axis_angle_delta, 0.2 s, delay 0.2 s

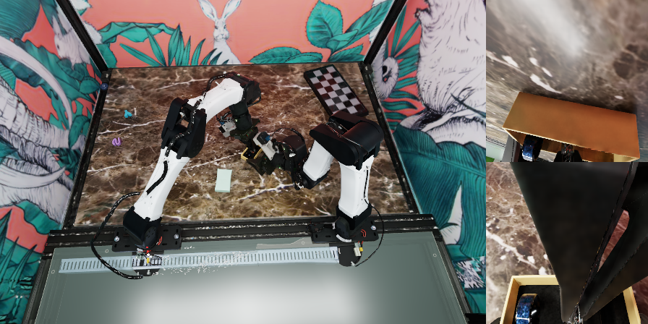R 286 -46 19, 55 71 -45, 79 -61 0, 75. L 301 -33 40, -44 -27 -86, 78 -59 -21, 8. Camera -182 27 844, 47 -3 -88, -5 -100 1

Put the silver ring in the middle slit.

right position: 0.0 0.0 0.0; rotation: 0.20 0.52 0.83 0.1; gripper: 7.3
left position: 0.5 -0.4 -0.4; rotation: -0.69 -0.72 0.02 1.7; gripper: 0.2
